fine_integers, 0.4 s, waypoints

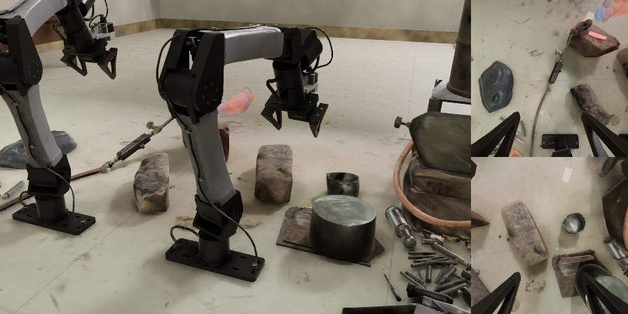R 297 -295 207, 46 -6 -89, -16 -99 -2, 92. L 276 258 298, 47 0 -88, -1 -100 -1, 92. Camera -675 -532 549, 85 35 -39, 38 -93 0
29682,-29493,20691,30215,-2430,7383,9200,27644,25793,29826,-30436,228,-7520,9200

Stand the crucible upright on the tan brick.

36302,-38125,9758,27552,-7030,9124,9200,27643,25793,29826,-30436,228,-7520,9200
